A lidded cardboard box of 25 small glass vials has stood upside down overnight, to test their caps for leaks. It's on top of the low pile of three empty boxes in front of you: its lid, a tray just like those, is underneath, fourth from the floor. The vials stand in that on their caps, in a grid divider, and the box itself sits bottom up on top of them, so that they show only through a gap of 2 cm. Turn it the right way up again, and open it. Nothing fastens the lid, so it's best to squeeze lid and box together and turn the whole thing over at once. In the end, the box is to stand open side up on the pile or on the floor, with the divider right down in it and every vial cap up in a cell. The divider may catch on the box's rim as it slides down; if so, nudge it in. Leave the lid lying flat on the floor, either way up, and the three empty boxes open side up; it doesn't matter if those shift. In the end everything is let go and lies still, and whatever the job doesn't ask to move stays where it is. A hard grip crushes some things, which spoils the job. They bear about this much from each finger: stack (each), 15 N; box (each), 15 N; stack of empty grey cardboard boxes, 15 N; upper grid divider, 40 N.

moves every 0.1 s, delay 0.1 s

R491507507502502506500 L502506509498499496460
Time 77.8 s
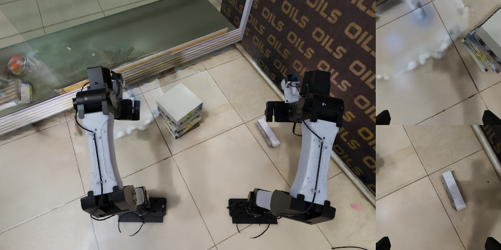C561 R583656350506587549600495496095 L448662351503589546600498498094

R482513515504503511500 L504513519496497491460
R472518521506505517500 L506517526494496488460
R464515525510505521500 L508516529495496486460
R470506522511505518500 L508506523499496488460
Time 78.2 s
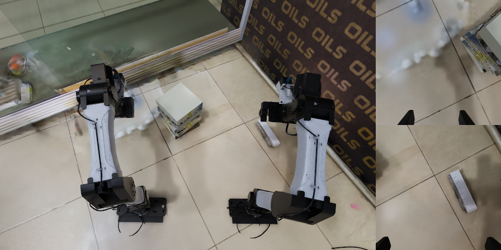C561 R579663354500588547600504493095 L449669356507592539600492501037

R469502523512505519500 L509502522500496488473
R466502525513506521500 L511502524499496487490
R469501521511504518500 L510502521499497489500
R467502520511505520500 L510508522497497488500
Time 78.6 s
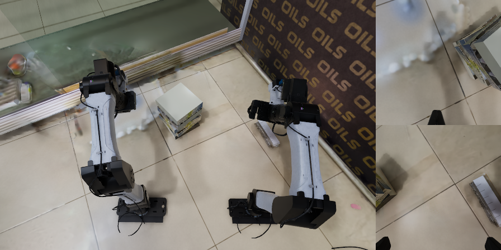C561 R570669359488584553597521489095 L451672362515592536598482505000

R465499523513505522500 L511509522497496487500
R470497518512504519500 L510504519498497488500
R467496519513504521500 L511507521497496487500
R463493521515504523500 L512508522497496486500
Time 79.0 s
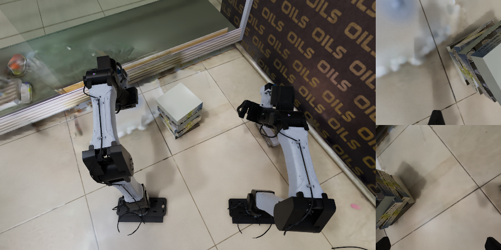C561 R562675363477577559591538486095 L453677369523592531596473510000

R457494519515503526500 L514510526496495484500
R455491519516503527500 L515513527495495483500
R457485519517503528500 L516513528494495482500
R457481517518503529500 L516512527494495482500
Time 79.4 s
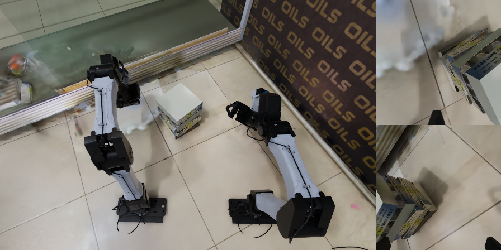C561 R550680366464566566581557486095 L456682376533591527591462517000

R459476514519503530500 L517512526494495482500
R459473511519502530500 L518512523493495482500
R461471507518501531500 L520512522493494481500
R463469504518501531500 L521512521493495481500
